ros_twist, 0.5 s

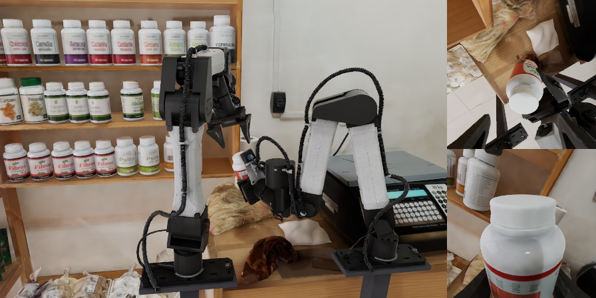R 260 43 236, 97 23 -3, 22 -89 40, 61. L 269 84 343, 6 -34 -94, -41 -87 28, 74. Camera -610 228 604, 95 -12 -30, -12 -99 0

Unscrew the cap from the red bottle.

right_twist: {linear: {x: -0.001, y: 0.000, z: 0.002}, angular: {x: 0.01, y: -0.01, z: 0.00}}
right_gripper: {position: 0.021}
left_twist: {linear: {x: -0.001, y: 0.000, z: 0.001}, angular: {x: 0.01, y: 0.00, z: 0.00}}
left_gripper: {position: 0.074}
